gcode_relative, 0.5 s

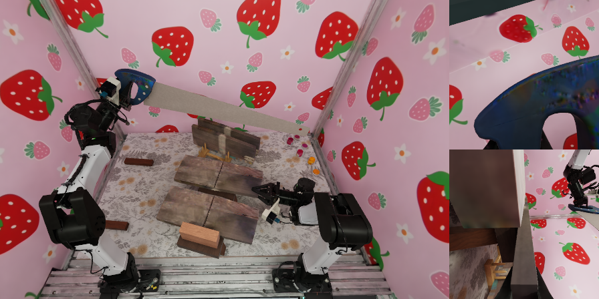R 283 -151 155, 24 97 -1, 6 0 100, 19. L 497 296 518, 78 -44 45, -18 -84 -52, 27. Camera -122 -29 871, 66 0 -75, 0 -100 0

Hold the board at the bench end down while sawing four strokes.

T1 G91 G1 X-1.1 Y1.8 Z-0.9 A0.0 B0.4 C0.3 S0.0
T2 G91 G1 X0.0 Y0.0 Z0.0 A0.0 B0.0 C0.0 S0.0
